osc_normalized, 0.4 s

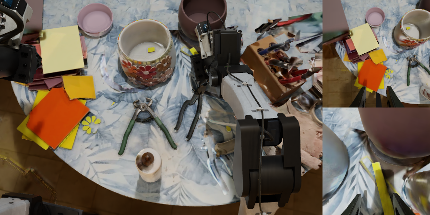R 511 -82 42, 54 32 -78, 50 -87 -2, 47. L 304 265 294, 50 -2 -87, -2 -100 1, 32. Camera 60 -55 870, 32 7 -94, 20 -98 0

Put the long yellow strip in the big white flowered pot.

[-0.002, 0.000, -0.077, -0.003, 0.013, 0.002, -0.01, 0.000, 0.000, 0.000, 0.000, 0.000, 0.000, 0.31]
